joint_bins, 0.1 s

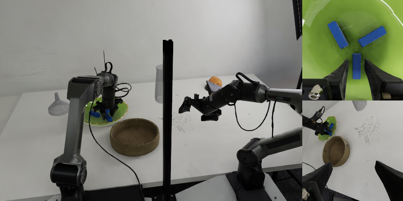R joints 35 48 -30 0 31 43, 202 -149 170, 57 42 -71, 5 -88 -47, 98. L joints -18 128 -99 12 54 -49, 478 184 24, 25 12 -96, 43 -90 0, 35. Camera -665 126 747, 86 -12 -50, -15 -99 -2

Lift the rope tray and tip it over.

133 128 117 128 134 121 255 128 121 128 126 133 136 115
